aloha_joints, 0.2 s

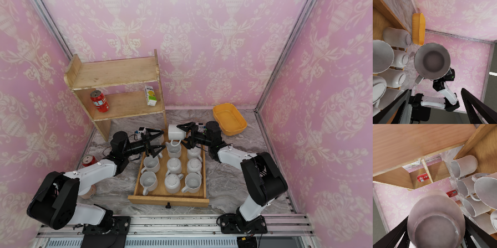R joints 25 95 49 33 -41 100, 367 -19 219, 41 90 -16, -34 -1 -94, 76. L joints -20 81 35 39 46 -94, 316 62 234, 40 -91 -8, 17 -1 98, 95. Camera -125 -55 890, 63 0 -77, 0 -100 -1
[-0.343, 1.422, 0.616, 0.678, 0.809, -1.637, 1.00, 0.435, 1.652, 0.858, 0.581, -0.713, 1.740, 0.80]

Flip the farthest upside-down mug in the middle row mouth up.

[-0.346, 1.419, 0.618, 0.686, 0.786, -1.649, 1.00, 0.432, 1.646, 0.858, 0.616, -0.725, 1.741, 0.65]
